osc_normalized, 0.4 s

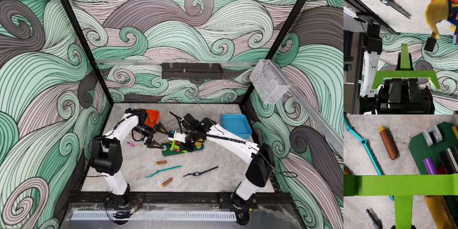R 230 -2 166, -1 41 -91, 97 -22 -11, 11. L 251 93 216, -27 -87 -41, 96 -25 -11, 94. Camera -135 54 887, 65 0 -76, 1 -100 1

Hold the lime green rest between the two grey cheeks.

[0.000, 0.000, 0.000, 0.000, 0.000, 0.000, 1.00, -0.030, -0.115, -0.080, 0.035, -0.010, 0.014, -0.99]
